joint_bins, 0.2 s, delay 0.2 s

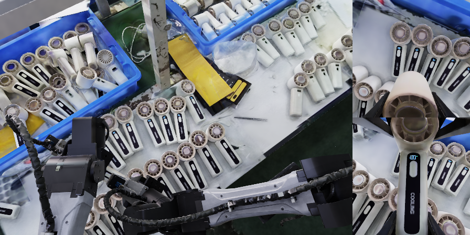R joints 65 100 64 -11 29 26, 262 85 121, 69 34 -64, 45 -89 2, 39. L joints -32 104 93 -65 -21 -55, 362 138 159, 37 19 -91, 44 -90 -1, 57. Camera 150 1 761, 30 -20 -93, -56 -83 -1

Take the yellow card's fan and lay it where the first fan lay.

128 127 127 129 127 127 202 128 128 128 128 128 128 121
